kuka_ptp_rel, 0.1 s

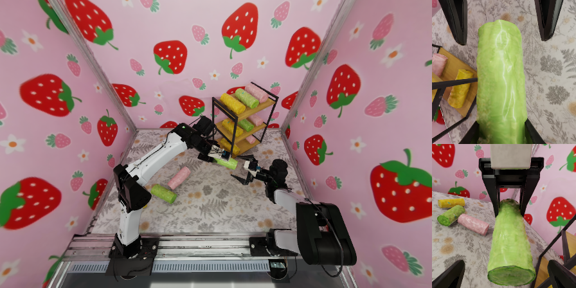R joints -1 80 24 47 -68 -27, 299 -155 206, 39 92 -5, 87 -36 34, 88. L joints -41 122 125 -68 18 75, 341 -61 221, 10 -50 -86, -84 42 -34, 41. Camera -52 -56 799, 64 0 -77, -1 -100 0

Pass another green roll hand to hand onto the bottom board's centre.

R: PTP_REL {A1 0.76, A2 0.40, A3 0.22, A4 0.42, A5 0.78, A6 0.28}
R: GRIP(88.4)
L: GRIP(15.6)
